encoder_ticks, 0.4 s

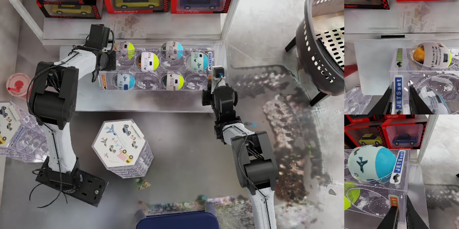R joints 35 151 83 37 1 6, 498 34 222, 71 48 -52, 51 -86 -9, 15. L joints 11 121 65 -17 -4 -11, 409 397 255, 29 12 -95, 38 -93 0, 29. Camera 49 -3 1544, 21 9 -97, 38 -92 0
2446,3769,2987,2474,2057,2117,15,2169,3422,2790,1858,2007,1920,29

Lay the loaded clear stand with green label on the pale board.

2450,3775,2996,2475,2070,2122,0,2169,3431,2787,1881,2009,1929,18
